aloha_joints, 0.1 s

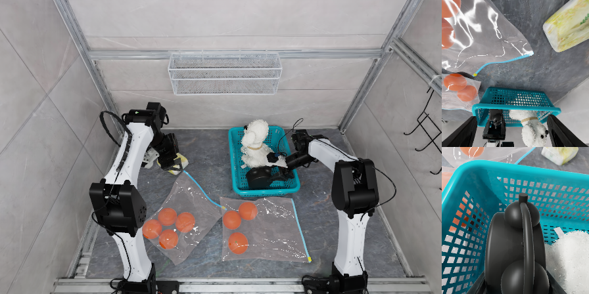R joints 7 125 96 -59 -50 -94, 406 -128 91, -7 76 -64, 99 14 6, 52. L joints -4 111 114 -84 19 -111, 391 224 213, 13 -33 -94, 96 26 4, 80. Camera -116 66 889, 64 0 -77, 0 -100 0
[-0.067, 1.943, 1.993, -1.469, 0.331, -1.935, 0.86, 0.128, 2.184, 1.677, -1.033, -0.871, -1.633, 0.56]

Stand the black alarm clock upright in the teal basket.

[-0.067, 1.943, 1.993, -1.469, 0.331, -1.935, 0.86, 0.128, 2.189, 1.673, -1.061, -0.865, -1.633, 0.12]
